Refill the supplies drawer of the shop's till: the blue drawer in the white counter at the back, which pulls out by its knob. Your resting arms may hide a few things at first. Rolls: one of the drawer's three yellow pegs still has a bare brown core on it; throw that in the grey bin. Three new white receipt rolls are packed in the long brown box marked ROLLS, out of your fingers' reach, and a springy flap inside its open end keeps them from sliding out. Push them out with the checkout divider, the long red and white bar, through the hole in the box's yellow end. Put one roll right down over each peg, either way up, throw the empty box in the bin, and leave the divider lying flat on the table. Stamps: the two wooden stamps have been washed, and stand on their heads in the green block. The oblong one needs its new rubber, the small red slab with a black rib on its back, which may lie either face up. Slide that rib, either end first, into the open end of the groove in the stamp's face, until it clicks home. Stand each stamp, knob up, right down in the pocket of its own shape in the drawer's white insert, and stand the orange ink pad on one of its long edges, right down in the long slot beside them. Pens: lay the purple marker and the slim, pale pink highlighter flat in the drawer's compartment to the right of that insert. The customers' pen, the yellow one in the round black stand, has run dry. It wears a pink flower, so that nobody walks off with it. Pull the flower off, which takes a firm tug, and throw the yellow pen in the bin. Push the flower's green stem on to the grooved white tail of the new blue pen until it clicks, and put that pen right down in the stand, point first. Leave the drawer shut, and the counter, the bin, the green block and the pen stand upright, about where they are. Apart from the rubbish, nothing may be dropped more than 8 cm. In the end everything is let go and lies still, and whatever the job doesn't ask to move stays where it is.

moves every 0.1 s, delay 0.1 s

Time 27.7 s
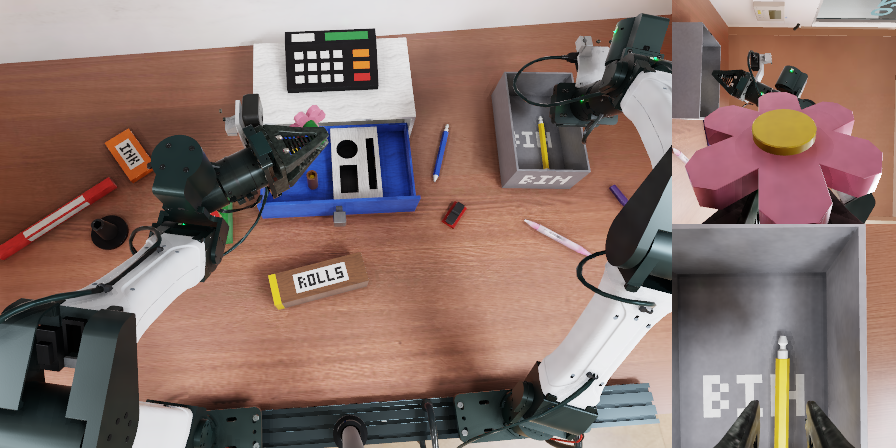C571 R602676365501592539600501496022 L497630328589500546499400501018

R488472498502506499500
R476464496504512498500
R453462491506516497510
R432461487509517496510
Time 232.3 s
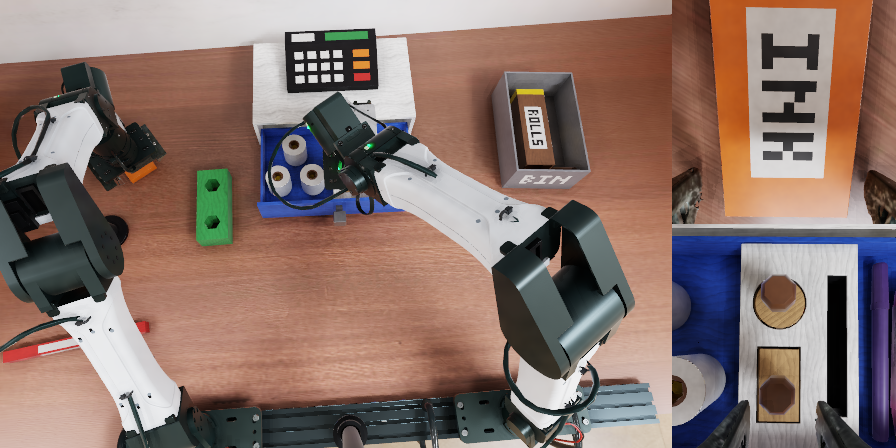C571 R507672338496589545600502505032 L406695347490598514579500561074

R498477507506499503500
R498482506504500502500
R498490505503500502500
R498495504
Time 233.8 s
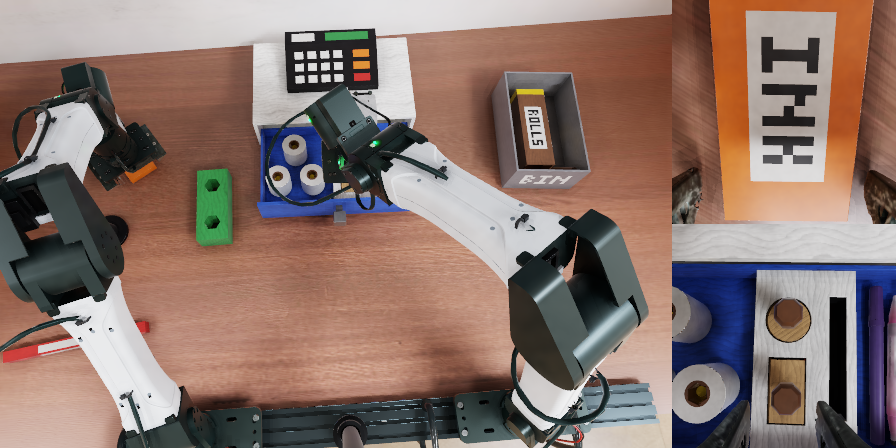C571 R506667340493587549600505507032 L406695347489598514579500561055

L500500500500500500460
L501500499500500500460
L500500499500500500460
L500500499500500500460
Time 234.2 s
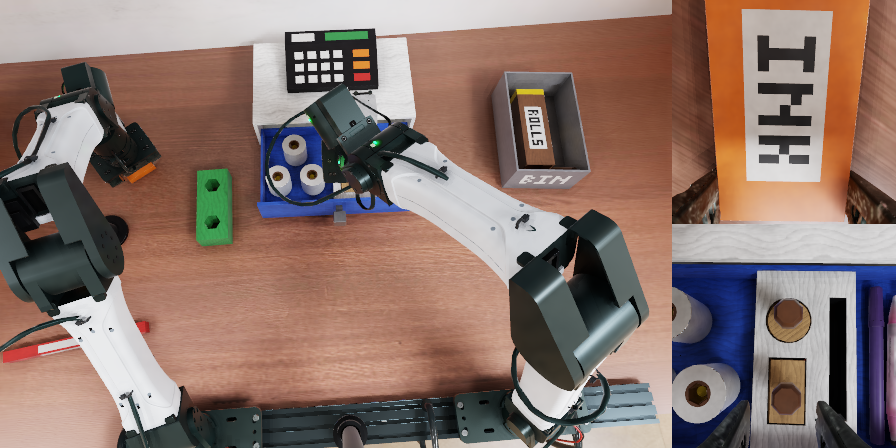C571 R505667340493587549600505507032 L406695348489598515579500561053

R500490491500487499500 L501491499
R499481481499473498500 L502482499
R503462466501458498500 L512471498503511499490
R507456452501448498500 L522461499507521499490
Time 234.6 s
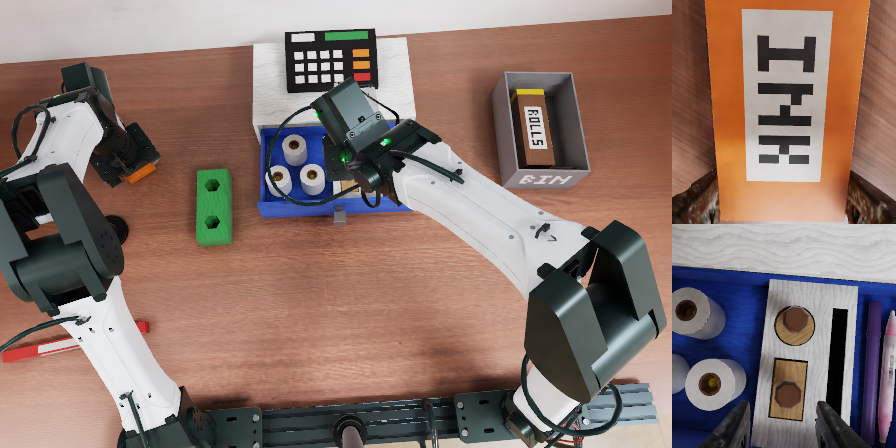C571 R505659338486585551598505519032 L406695347489599514579500561053

R511454444501446497500 L536457495512533500490
R511455444501446498500 L547455496519541501490
R510475451501454498500 L553457494521545502490
R507491461501462499500 L555463490520545503490
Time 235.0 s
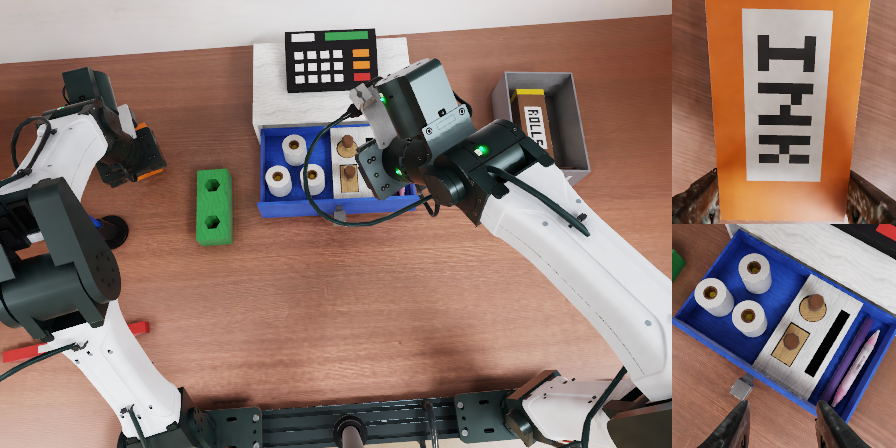C571 R513636322463583543576501565032 L416686344493595530595497531053

R500508476498477499500 L554467489520545505490
R497522484494489498500 L554469487521544506490
R496527489492495498500 L554468487522544508490
R497526491492497498500 L554468486523544509490
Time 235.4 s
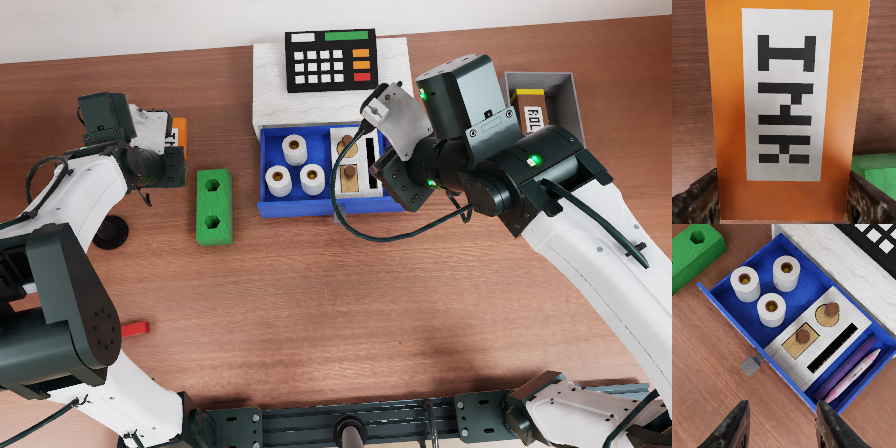C571 R513632319457581540566498575032 L428681341501588548600501495053

R496524491492497499500 L554468486524543511490
R496524491493497499500 L554470485524543512490
R496524491493497499500 L555471484525542513490
R497523491493497498500 L554472483526541514490
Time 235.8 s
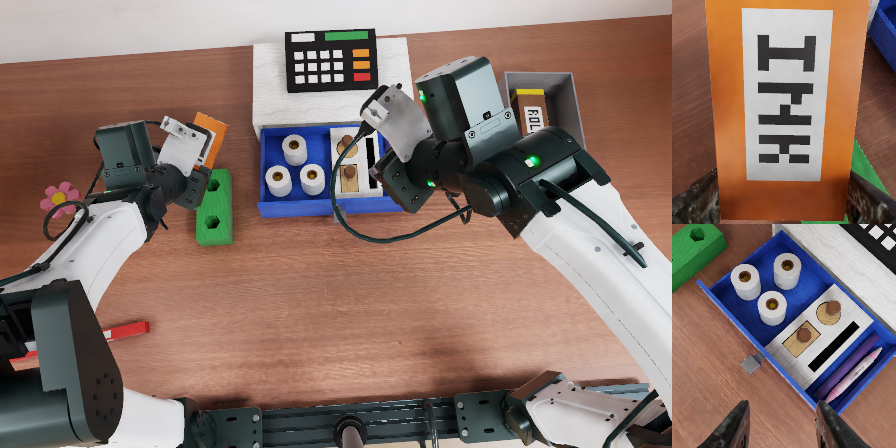C571 R513634318457581540566498575032 L442675337513575565589520459053

R497517494494497499500 L555473482526540516490
R498513497495498499500 L554473481527539517490
R499511497496498499500 L554473481528538517490
R500507498 L552474479528537517490
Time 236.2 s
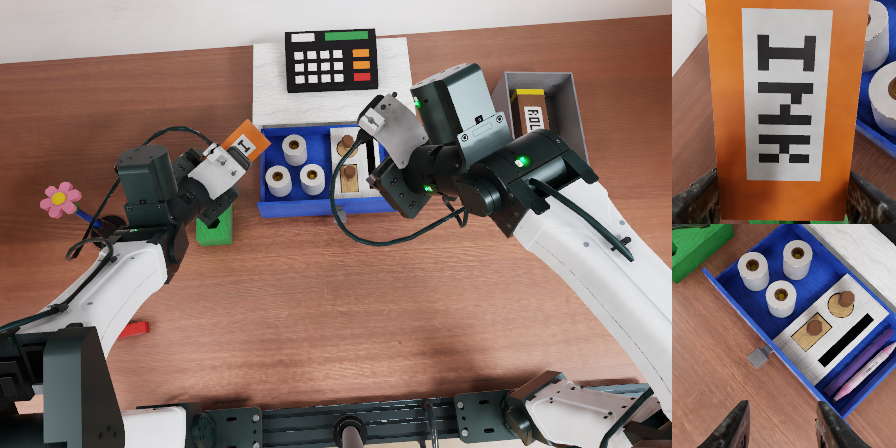C571 R513638317456583535564502577032 L457668334530556577560552439053

R500503499 L553476478529536518490
L553476478531535518490
L552477477532534518490
L551478476532532518490
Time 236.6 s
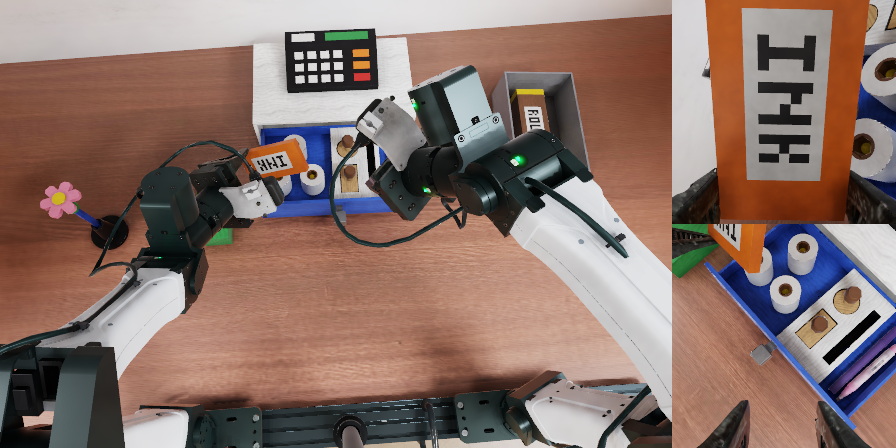C571 R513639316456583534563502577032 L471661330546537581528580447053

L551481475533531518490
L550485475533529519490
L548491476531526518490
L546492477531524517490
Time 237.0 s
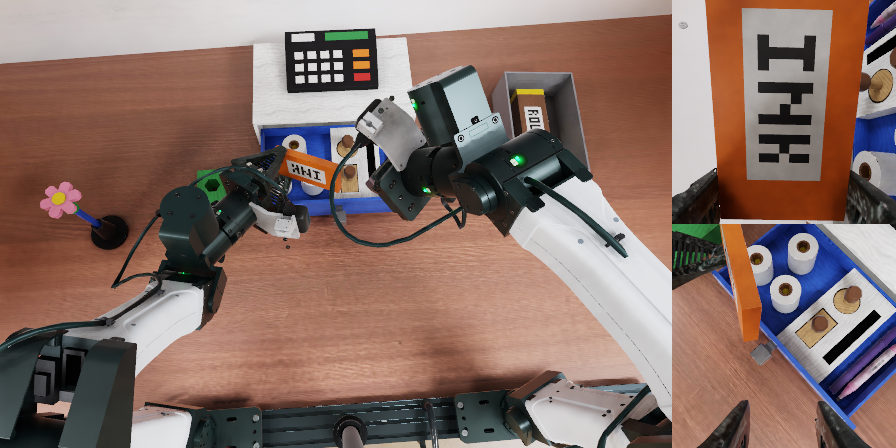C571 R513639316456583534563502577032 L485653327563515576501598480053

L544494485524519512490
L541497493517514508490
L534498500509510504490
L527492507506507500490
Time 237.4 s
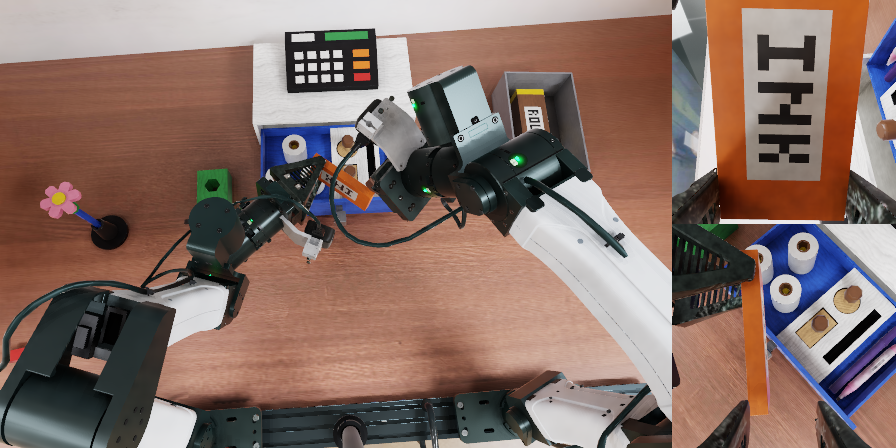C571 R513639316456583534563502577032 L498653325573508568489599501053

L517490506504504499490
L510491502503503499490
L506492500502502499490
L505492500
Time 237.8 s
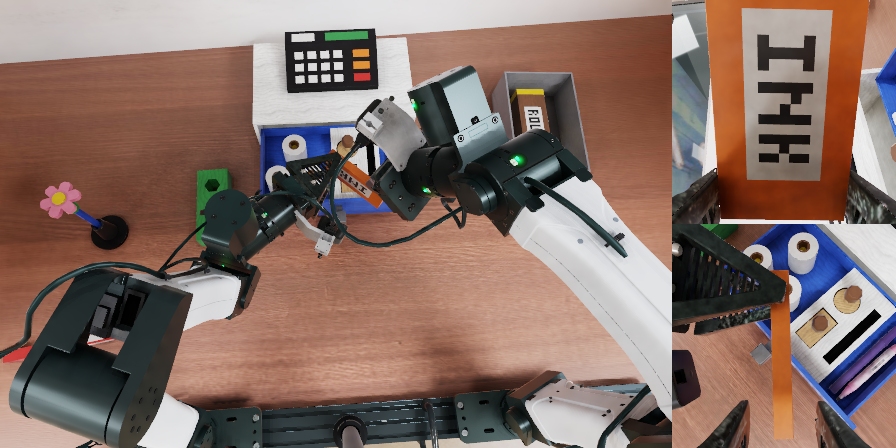C571 R513639316456583534563502577032 L501653326575506566489599503053

L505492500
L505492500
L504493500
L503495499
L502497499
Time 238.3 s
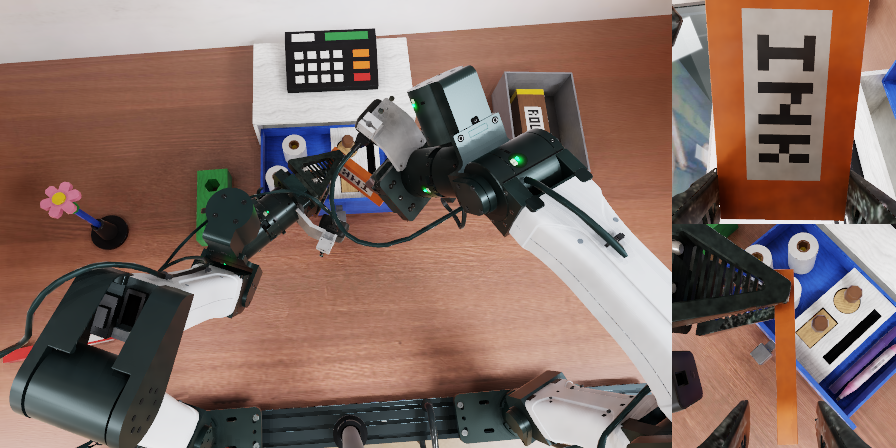C571 R513639316456583534563502577032 L502651327575505566490599504053

L501497499
L500497499
L500497499
L500498499
L500498500
L500498500
L500498499
L500498499
L500498500
L500498500
L500498500
L500498500
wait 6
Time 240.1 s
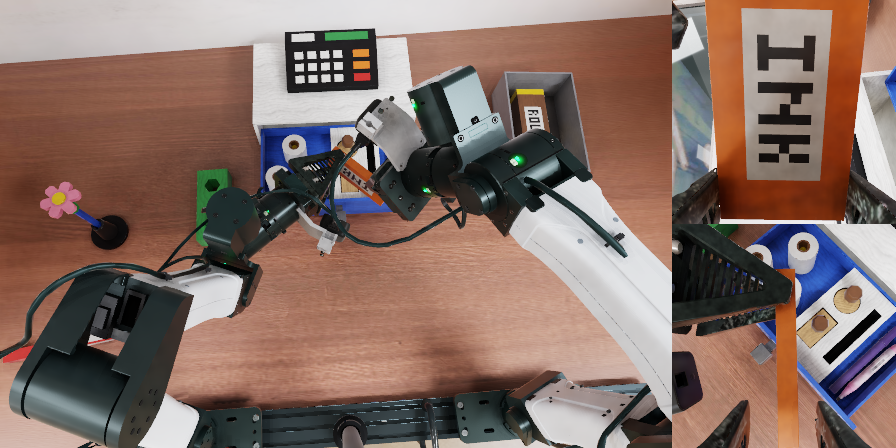C571 R513639316456583533563502577032 L502651327575505566490599505053

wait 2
R498503502500500499500
R496506504499499498500
R493513507498498497500
R490515510498497497500
R489510511500497498500
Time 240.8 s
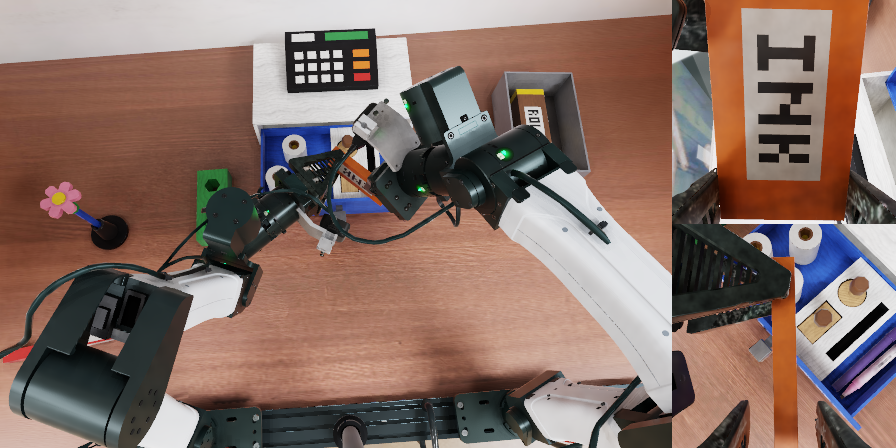C571 R512645317459587528563504577032 L502651327575504566490599505053

R488504511502497499500
R489496511504498501500
R490492510504498501500
R492488510505499502500
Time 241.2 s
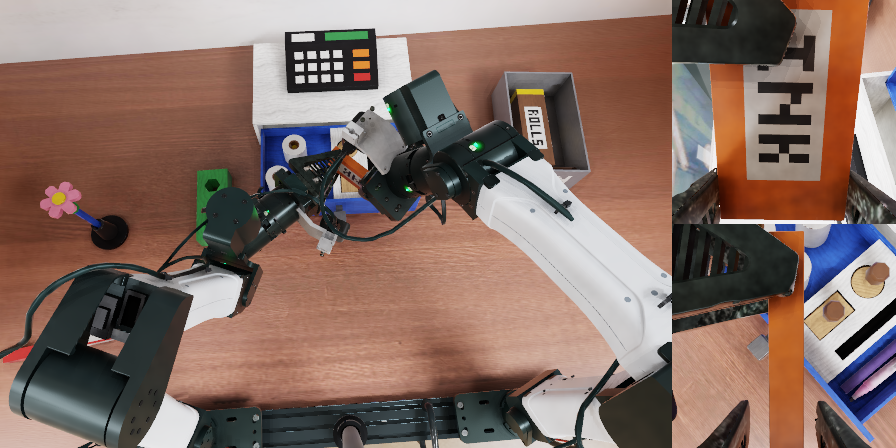C571 R511650318461589525562506578032 L502651327575504566490599505053

R492486509505499502500
R493486508505499502500
R493486508505499502500
R493486508505499502500
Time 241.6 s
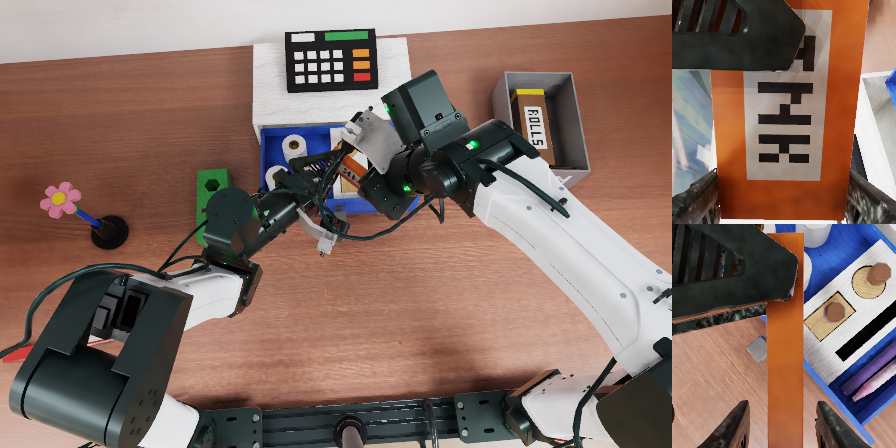C571 R510650319461589525562505578032 L502651327575504566490599505053

R495489507504499502500
R497493504
R499497502
hold
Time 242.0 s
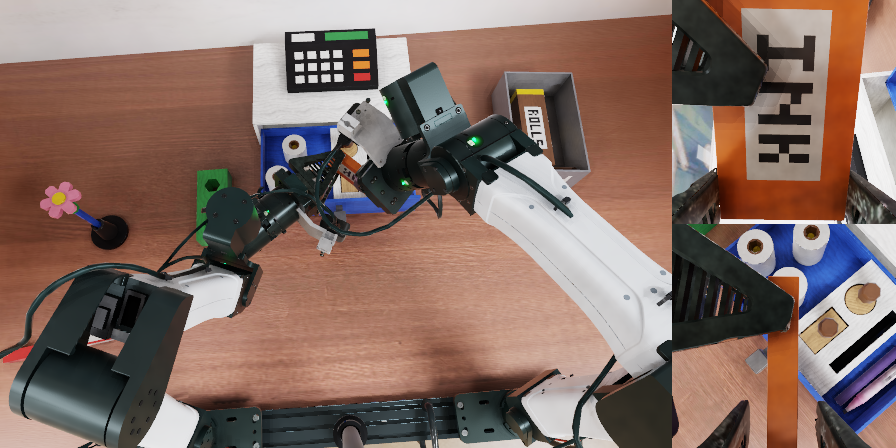C571 R509647320459587528561504579032 L502651327575504566490599505053

hold
hold
R500500500500500500469
R500500500500500500469
R500500500500500500490
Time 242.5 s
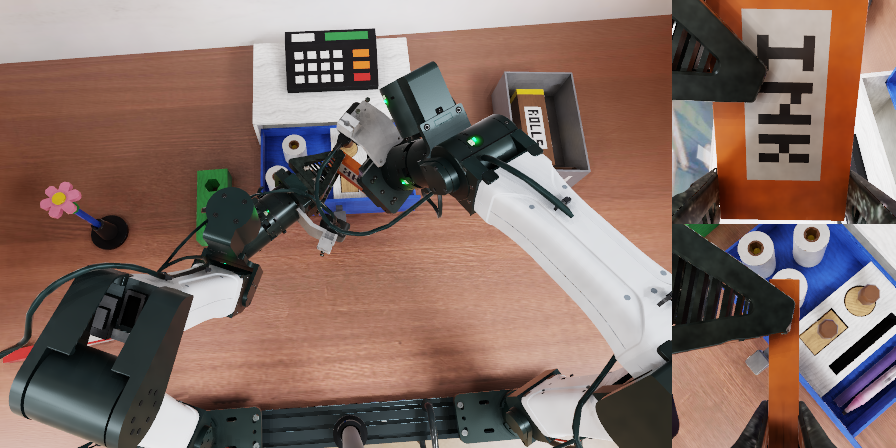C571 R509647320459587528561503579012 L502651327575504566490599505053

R500500500500500500490
R500500500500500500490
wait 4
L499500499
hold
L498500499500500500514
L498500499500500500514
L495500494500501500512
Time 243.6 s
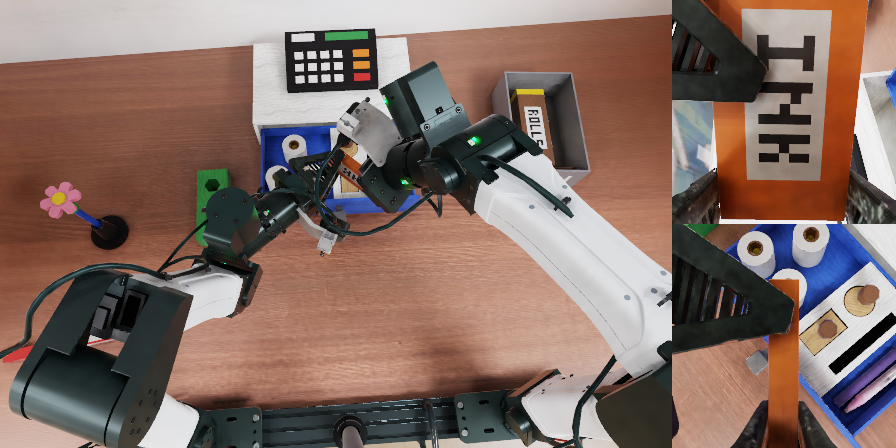C571 R509647320459587528561503579012 L502650327576504565490599505065

L492502490
R502497500 L480501482496500498509
R505496500500501499490 L470499475493498496509
R512490505499510499490 L468494478483493490520
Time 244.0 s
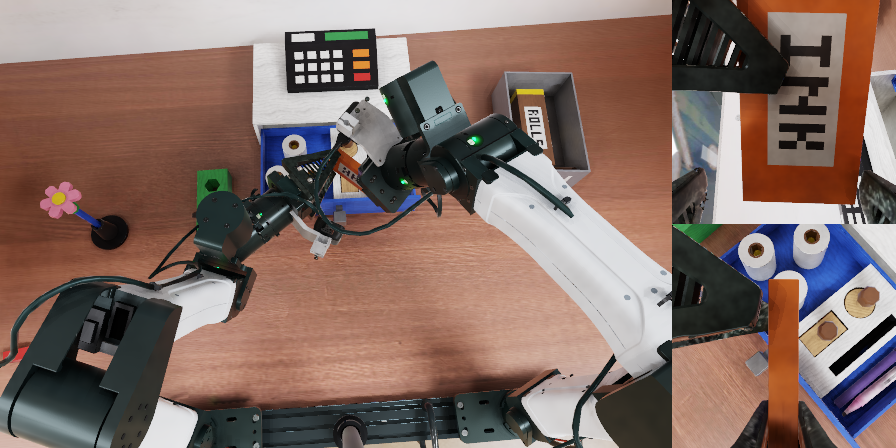C571 R508647320459587528561503579012 L497646323575502566493600506074

R517484509499519498490 L472496484472488484516
R520495522500533499490 L475499486467485479508
R522510534502545500490 L472503489464481477500
R524525540502550501490 L470511490463478477500
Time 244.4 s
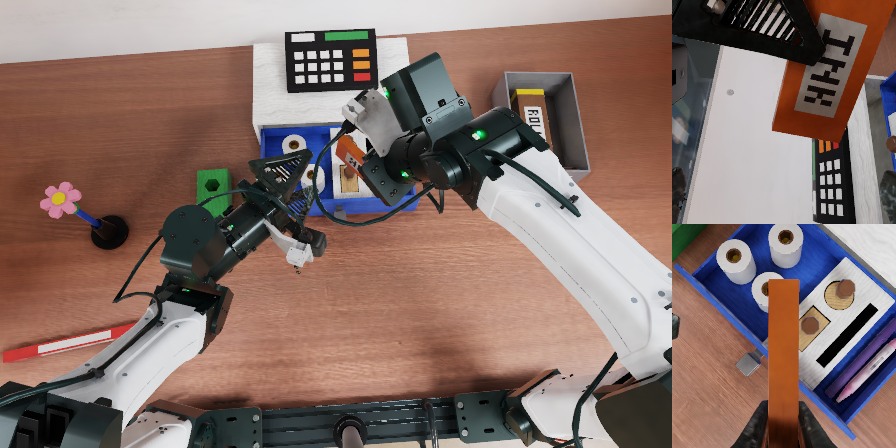C571 R511644324464587535573502568012 L492642317571508570506598482089

R526539537500551500490 L469512491464476477500
R526548532498548500490 L470512490466475476500
R525549530498545500490 L471512490467475476500
R518549521498535499490 L471511491468473476500
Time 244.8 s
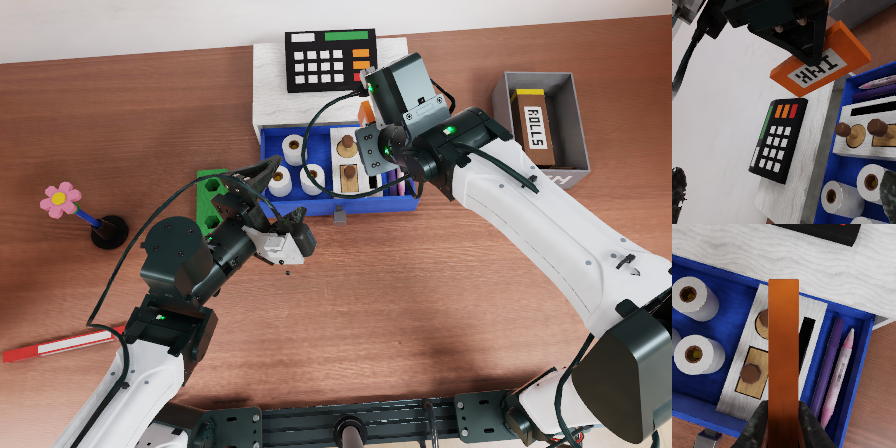C571 R516654341485584552597503524012 L484641311558523578537578450089

R511549514498525499490 L470509492470472477500
R504544505499514499490 L469503495474469477500
R501542497499506498490 L469497496478467477500
R501536492498503498490 L469498495479465476500
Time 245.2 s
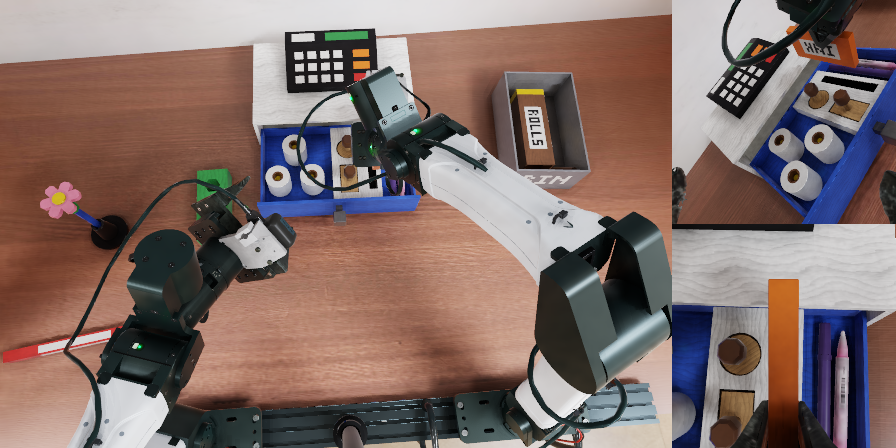C571 R516666347493583555600504507012 L476643306543538582565549443089

R502530492498503498490 L469500493480464476500
R504522492498503498490 L469500492481463476500
R506517492498503498490 L470501491482463476500
R507514492497503497490 L472501490483464478500
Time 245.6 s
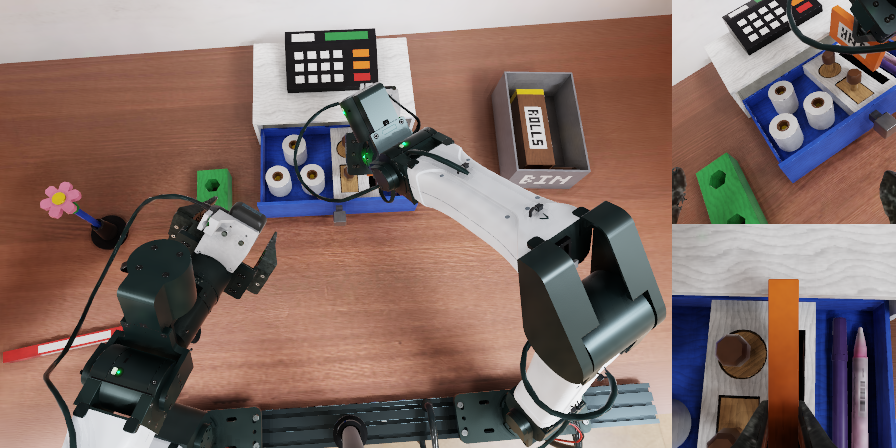C571 R514671346492583556600504508012 L468644301526550583590519460089

R507513492497503497490 L473503490483465480500
R507513492497503497490 L477503492486473487500
R507511492497502497490 L481503495489481493500
R507510493497502498490 L487503499493488498500
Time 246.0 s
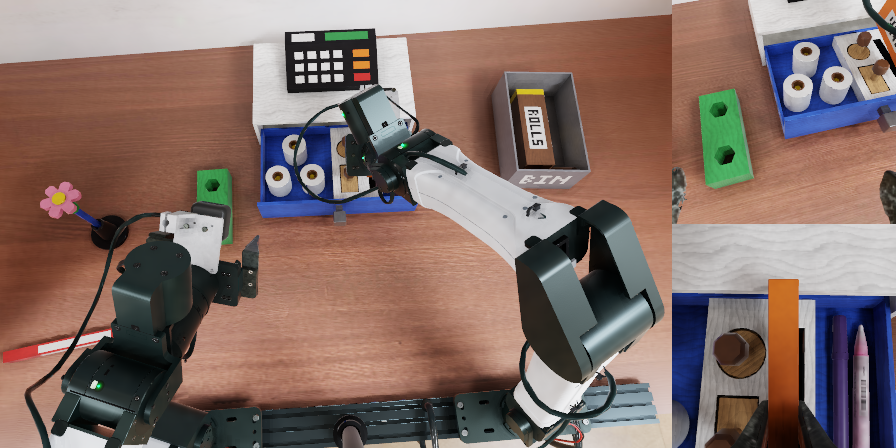C571 R515672346494583555600504506012 L463644297513561578599499484089

R505508495 L492504502496493501500
R503504498 L493505504497495502500
R502502499 L493506503497496503500
L494506503498497503500
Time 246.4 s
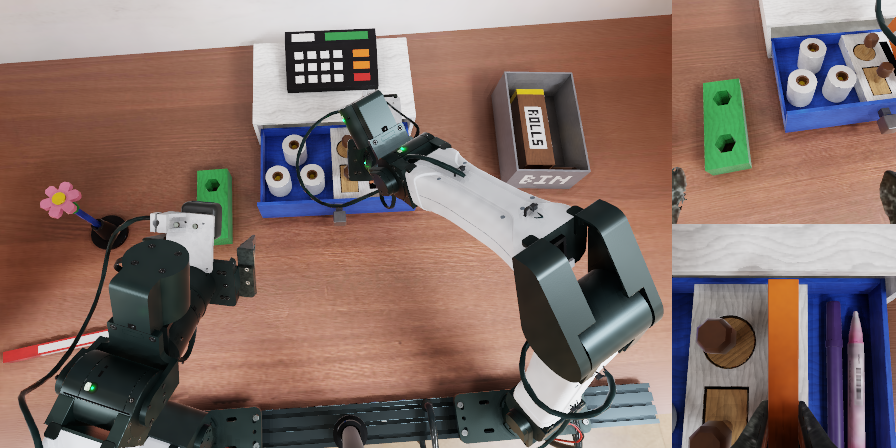C571 R516674345495584554600503505012 L462643296512562577599496488089

L494505503498497504500
L494504503498498503500
L496502502499498502500
L497502501
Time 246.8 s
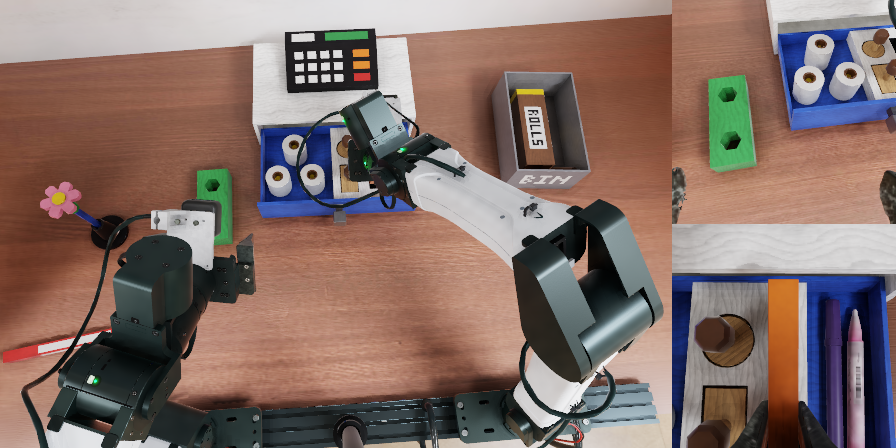C571 R516674344495584554600502505012 L461645297509564576600498490089

hold
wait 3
R500502500
R500504499499500499490
R500508499
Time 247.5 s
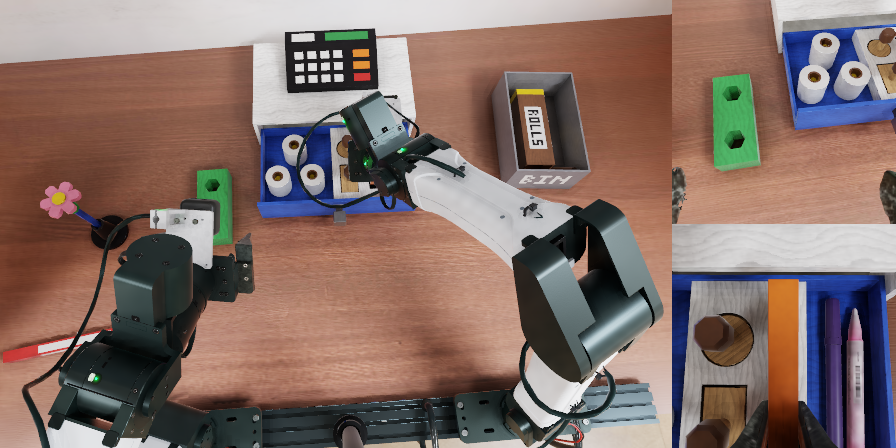C571 R516674344495585553600502505012 L460645297508564576600498491089

R500510500498500498490
R501509500
R500505501
R501503500498501500490
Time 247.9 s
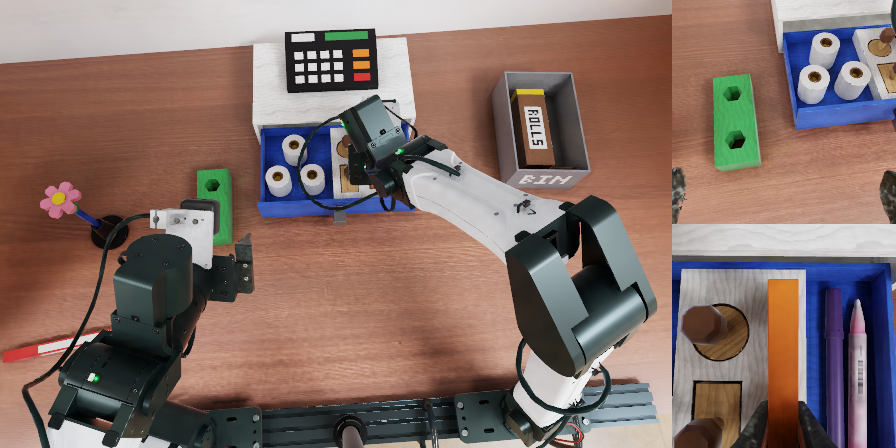C571 R516677344496586551600501505012 L460645297508564576600499491089

R502503499497501500490
R501503499495501501490
R499504499493500501490
R497505501491500501490
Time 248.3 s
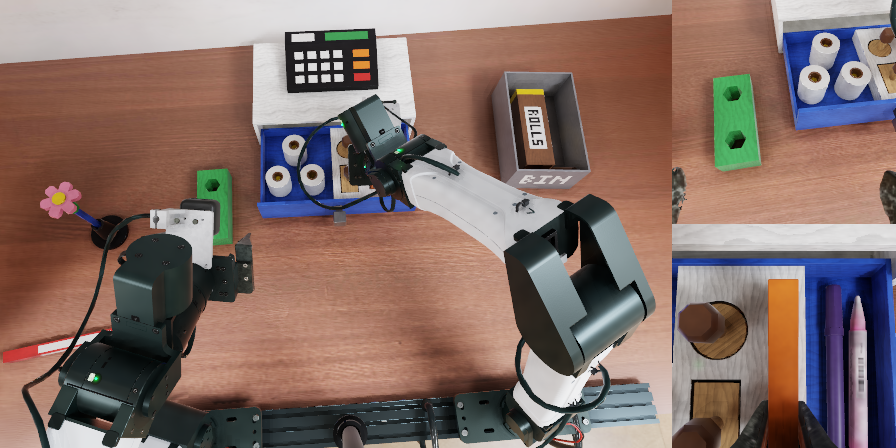C571 R517677343497587549600501504012 L460645297508564576600499491089

R497506503490499502490
R498507503490499502490
R498508503490499502490
R498510504492499501490
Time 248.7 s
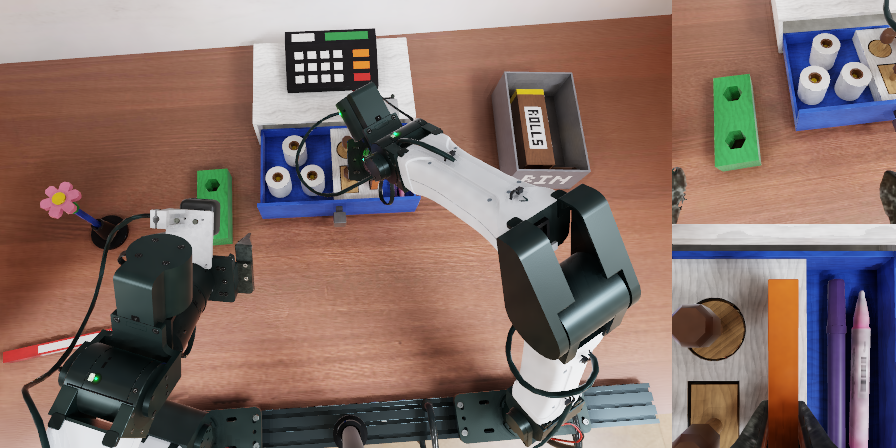C571 R516679344498591541600501504012 L460645297508564576600499491089

R499511504494500501490
R499510504496500501490
R499507504497500501490
R499503504
